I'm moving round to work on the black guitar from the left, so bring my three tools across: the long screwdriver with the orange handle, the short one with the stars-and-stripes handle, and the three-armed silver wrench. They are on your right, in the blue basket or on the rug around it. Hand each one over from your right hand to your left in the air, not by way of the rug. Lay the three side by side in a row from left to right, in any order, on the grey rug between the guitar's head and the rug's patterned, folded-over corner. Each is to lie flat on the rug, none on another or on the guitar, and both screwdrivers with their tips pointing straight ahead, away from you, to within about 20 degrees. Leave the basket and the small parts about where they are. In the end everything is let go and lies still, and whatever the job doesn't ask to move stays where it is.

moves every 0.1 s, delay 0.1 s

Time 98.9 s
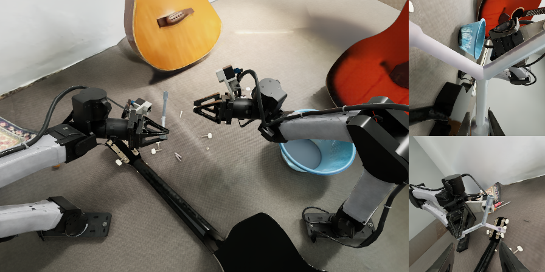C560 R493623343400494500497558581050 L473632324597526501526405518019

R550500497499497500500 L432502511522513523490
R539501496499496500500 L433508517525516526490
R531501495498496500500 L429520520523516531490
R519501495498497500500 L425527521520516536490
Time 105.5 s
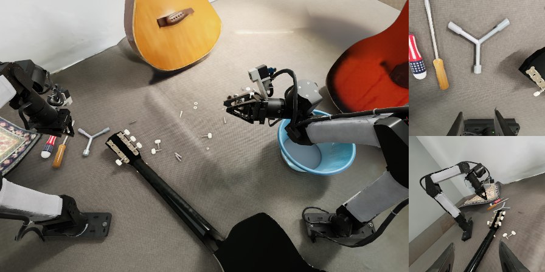C560 R515623343400492499495559581050 L387650335499600498600501502034

hold
hold
hold
hold
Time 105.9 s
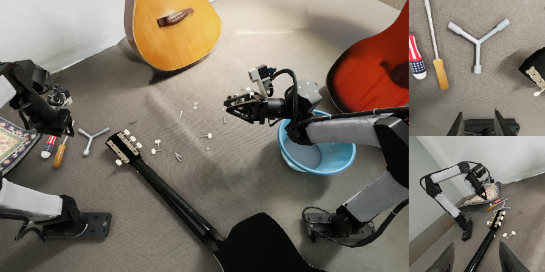C560 R515623343400492499495559581050 L387650335499600498600501502034

done
